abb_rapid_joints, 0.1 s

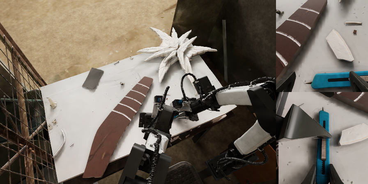R joints 1 95 34 -13 -43 -66, 267 -103 13, 20 69 -70, 96 -29 -1, 23. L joints -45 94 37 8 -20 -12, 305 -3 29, 68 -19 -71, -38 -92 -12, 93. Camera 1 204 873, 45 -20 -87, -40 -92 0
T_ROB_R: MoveAbsJ [0.6,94.6,33.5,-12.6,-43.4,-66.1], vmax, fine, tool0;
T_ROB_R: g_MoveTo 23.1;
T_ROB_L: MoveAbsJ [-44.9,94.3,36.8,8.3,-20.4,-11.8], vmax, fine, tool0;
T_ROB_L: g_MoveTo 93.3;

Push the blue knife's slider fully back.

T_ROB_R: MoveAbsJ [0.8,94.4,33.6,-13.2,-43.3,-66.6], vmax, fine, tool0;
T_ROB_R: g_MoveTo 0.0;
T_ROB_L: MoveAbsJ [-48.3,95.6,39.8,3.1,-20.5,-15.0], vmax, fine, tool0;
T_ROB_L: g_MoveTo 94.0;
